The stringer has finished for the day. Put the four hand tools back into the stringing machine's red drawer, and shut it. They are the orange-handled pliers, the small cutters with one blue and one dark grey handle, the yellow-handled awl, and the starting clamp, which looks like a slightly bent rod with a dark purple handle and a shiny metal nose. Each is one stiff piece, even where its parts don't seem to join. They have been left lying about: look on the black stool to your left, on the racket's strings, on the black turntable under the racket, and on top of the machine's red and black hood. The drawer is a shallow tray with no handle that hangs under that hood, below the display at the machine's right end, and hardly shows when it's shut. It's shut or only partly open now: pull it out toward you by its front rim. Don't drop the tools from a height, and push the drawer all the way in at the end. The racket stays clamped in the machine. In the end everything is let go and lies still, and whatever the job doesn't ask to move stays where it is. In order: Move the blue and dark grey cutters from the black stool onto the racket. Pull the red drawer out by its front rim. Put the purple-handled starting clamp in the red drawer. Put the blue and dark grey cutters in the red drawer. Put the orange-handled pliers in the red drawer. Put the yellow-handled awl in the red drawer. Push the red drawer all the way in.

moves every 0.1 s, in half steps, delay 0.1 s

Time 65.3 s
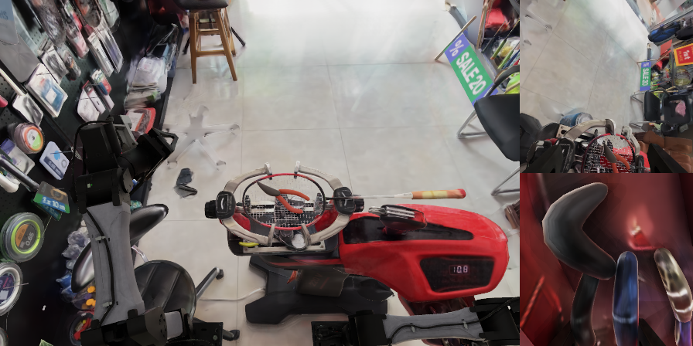C557 R670799279506600504403505524046 L445648368531551580569430517069

R481530475489506506490
R481528477489506506490
R482524479491506505490
R485518482493506505490
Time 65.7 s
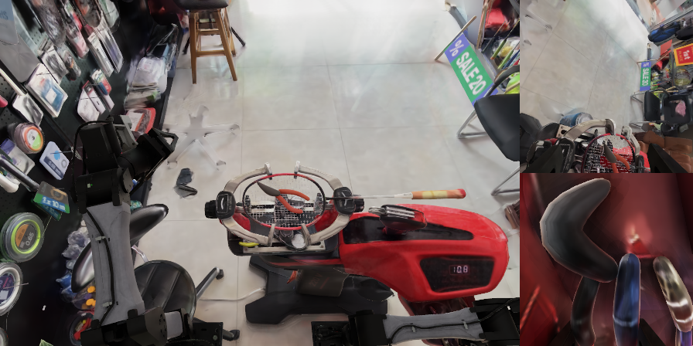C557 R669801277505600502403505524045 L445648368531551580569430517069

R487512487495504504490
R489508491495504504490
R490504495
R492502501
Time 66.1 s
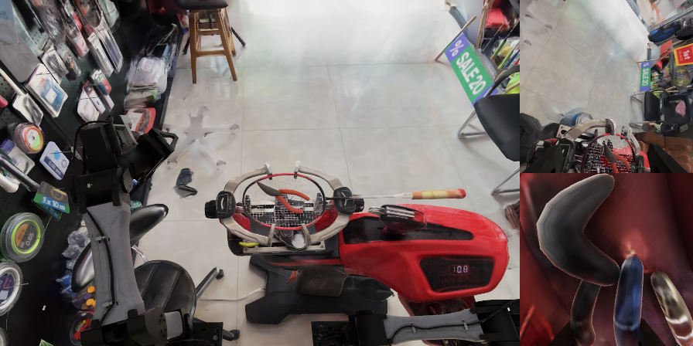C557 R669802276505600499403505526045 L445648368531551580569430517069

R494500500
R494500502
R494500502
R494500502
R494500502
R494500502
R494500502
R494500502
R494500500
R494500500
R496500499
R496500499
R494500500501500502514
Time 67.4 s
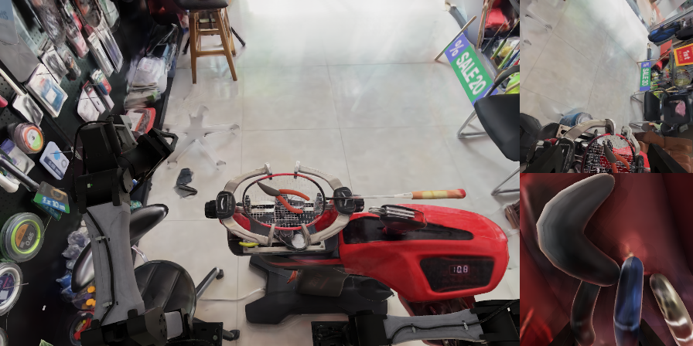C557 R668803275505600499404505526045 L445648368531551580569430517069

R496500499501500502512
R496500501501500502511
R509496501
R509494501
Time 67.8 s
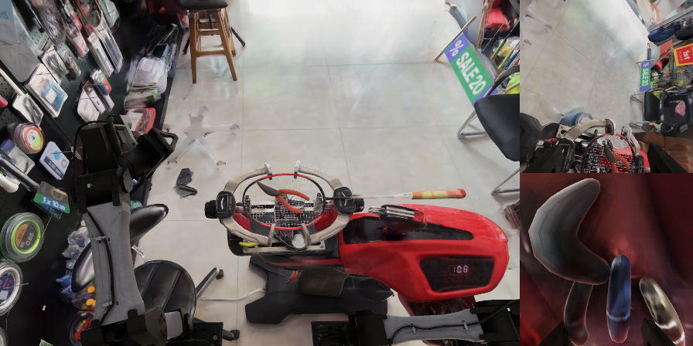C557 R667803275502600499404502526057 L445648368531551580569430517069

R509494501
R509470501
R509446501
R501400508500492500500
R501354515500484500500
